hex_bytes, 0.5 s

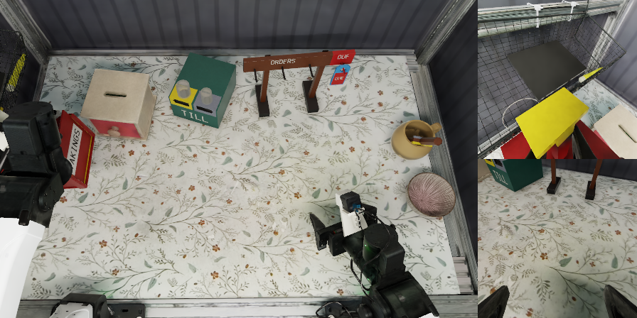R 224 820 224, -31 51 81, 93 0 36, 91. L -411 600 317, -70 38 60, 62 -8 78, 21. Camera 928, 1 92 40, 100 -1 0

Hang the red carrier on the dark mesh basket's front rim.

8008008008008008000017DE7B983783A7EC80AFFF
